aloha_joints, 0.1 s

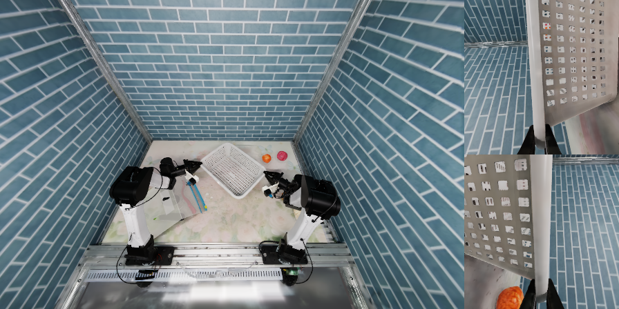R joints -17 111 29 74 -65 -100, 379 -262 106, 66 75 -6, 3 6 100, 10. L joints -4 123 52 62 60 98, 444 124 106, 43 -90 -8, -2 8 -100, 10. Camera -57 -61 801, 64 -1 -77, -1 -100 1
[-0.067, 2.142, 0.907, 1.085, 1.048, 1.714, 0.11, -0.304, 1.940, 0.498, 1.286, -1.143, -1.741, 0.10]

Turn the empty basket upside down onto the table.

[-0.067, 2.136, 0.909, 1.075, 1.061, 1.709, 0.00, -0.305, 1.909, 0.501, 1.250, -1.128, -1.745, 0.00]
